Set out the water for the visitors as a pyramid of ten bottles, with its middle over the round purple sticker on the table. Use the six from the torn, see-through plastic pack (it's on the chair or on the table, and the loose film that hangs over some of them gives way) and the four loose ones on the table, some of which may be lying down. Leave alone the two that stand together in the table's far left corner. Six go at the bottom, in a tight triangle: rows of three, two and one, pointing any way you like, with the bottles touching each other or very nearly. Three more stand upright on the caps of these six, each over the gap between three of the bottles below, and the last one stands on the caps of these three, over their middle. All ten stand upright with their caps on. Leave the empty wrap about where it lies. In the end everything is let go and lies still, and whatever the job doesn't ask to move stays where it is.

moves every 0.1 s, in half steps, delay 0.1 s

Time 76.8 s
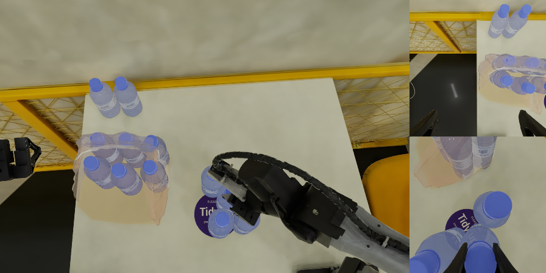C567 R514665290448579531549498587030 L412630296498586551600499504093

hold
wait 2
R502502498500500498522 L508508498502502502460
R502502498500500498522 L514514497506502501460
R502502498500500498520 L525526494511506502477
R507506496 L536528496517506502500
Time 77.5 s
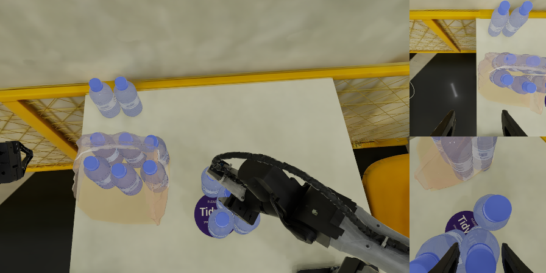C567 R513664291447578532549497587051 L413633295499586551600499503054

R513498493497500495500 L545534500523508503500
R516486490497500495500 L548538504527508502500
R522468487497502495500 L546540506531506501500
R527448484 L545538510533506503500
R539432481497508497500 L543538519533504503500
